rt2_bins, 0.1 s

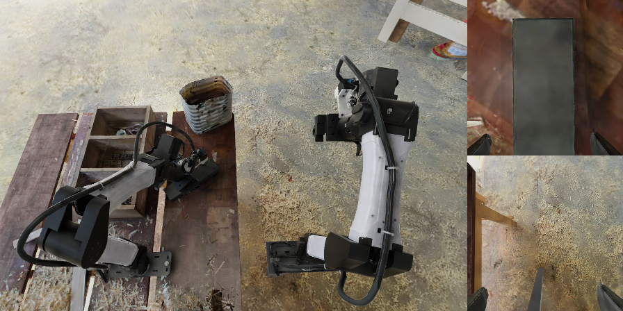R 279 -308 301, 48 0 -88, -2 -100 -1, 92. L 277 106 38, 24 -36 -90, -83 -55 -1, 80. Camera -90 -29 866, 47 -2 -88, -4 -100 0

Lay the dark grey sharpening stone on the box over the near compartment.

0 128 128 128 128 128 128 0 128 129 126 128 129 128 44
